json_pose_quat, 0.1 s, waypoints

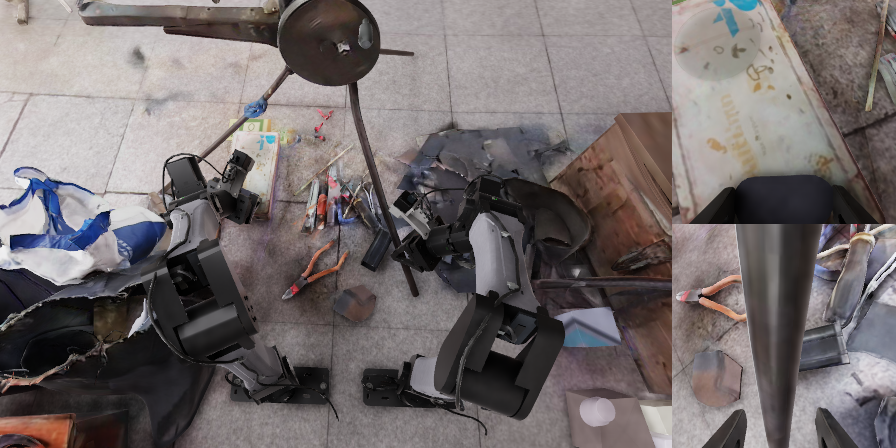R 270 -109 99, 11 59 -80, 75 -58 -32, 46. L 403 244 60, 59 -26 -76, -42 -91 -1, 63. Camera 19 24 823, 39 1 -92, 3 -100 0
{"right": {"position": [0.270, -0.109, 0.099], "rotation": [0.261, -0.869, -0.379, -0.180], "gripper": 0.046}, "left": {"position": [0.403, 0.244, 0.060], "rotation": [0.070, 0.917, -0.202, 0.336], "gripper": 0.063}}

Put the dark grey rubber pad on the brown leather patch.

{"right": {"position": [0.271, -0.101, 0.101], "rotation": [0.270, -0.867, -0.371, -0.193]}, "left": {"position": [0.391, 0.235, 0.064], "rotation": [0.083, 0.925, -0.195, 0.314], "gripper": 0.051}}
